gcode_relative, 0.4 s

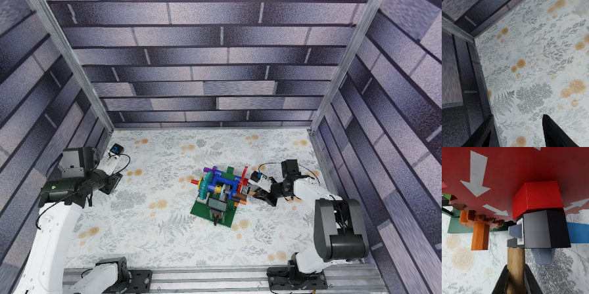R 294 -194 83, 22 66 -72, 93 -37 -6, 17. L 285 335 272, 67 7 -74, -35 -85 -40, 56. Camera -115 -36 903, 63 -1 -78, -2 -100 0

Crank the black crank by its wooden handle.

T1 G91 G1 X9.8 Y-4.9 Z-1.3 A0.3 B0.7 C-0.1 S0.0
T2 G91 G1 X0.0 Y0.0 Z0.0 A0.0 B0.0 C0.0 S55.3
